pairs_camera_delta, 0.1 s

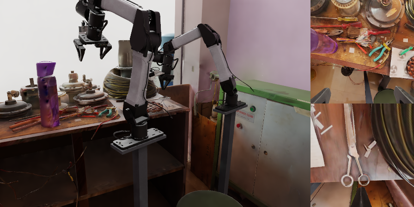R 50 -96 1485, -16 96 24, -45 -28 85, 0. L -269 -196 1028, -28 76 59, 76 -20 61, 92. Camera 413, 0 -95 -30

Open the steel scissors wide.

R: position x=-1 y=+21 z=-2 rotation rx=-1.6 ry=-1.7 rz=-1.2
